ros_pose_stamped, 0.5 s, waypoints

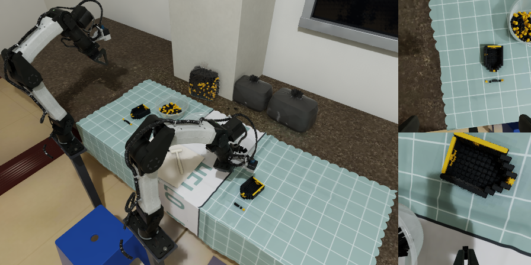R 361 -370 97, 32 -16 -93, -91 -34 -25, 4. L 274 356 310, 46 -1 -89, 2 -100 2, 94. Camera -197 -759 921, 51 52 -69, 71 -70 0
right_pose: {position: {x: 0.3614, y: -0.3698, z: 0.0973}, orientation: {x: -0.797, y: 0.575, z: -0.182, w: 0.028}}
right_gripper: {position: 0.0038}
left_pose: {position: {x: 0.2744, y: 0.3559, z: 0.3100}, orientation: {x: 0.972, y: 0.010, z: 0.235, w: 0.009}}
left_gripper: {position: 0.0940}

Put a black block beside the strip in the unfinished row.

right_pose: {position: {x: 0.3223, y: -0.4240, z: 0.0393}, orientation: {x: -0.728, y: 0.674, z: -0.105, w: -0.069}}
right_gripper: {position: 0.0000}
left_pose: {position: {x: 0.2743, y: 0.3559, z: 0.3101}, orientation: {x: 0.972, y: 0.010, z: 0.235, w: 0.009}}
